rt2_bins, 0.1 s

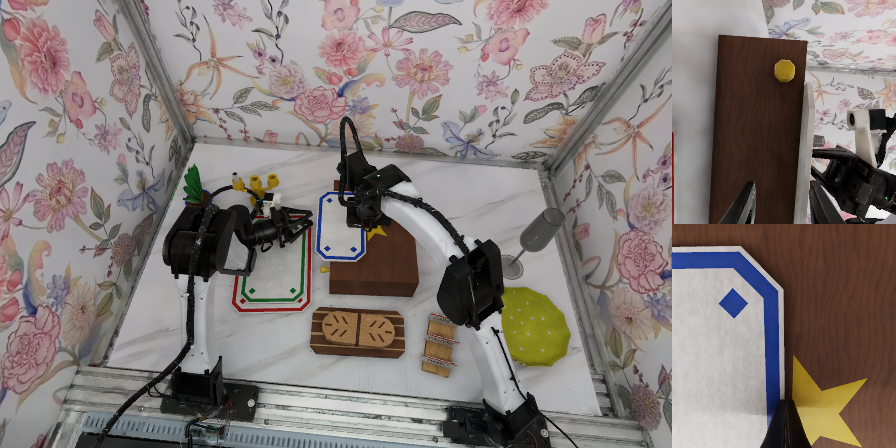R 428 -1 107, 31 1 -95, 5 -100 0, 0. L 441 151 74, 46 -89 -4, 8 0 100, 36. Camera -101 41 899, 54 4 -84, 9 -100 2

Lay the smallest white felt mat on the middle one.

0 128 128 128 128 128 128 255 128 128 128 128 128 128 155
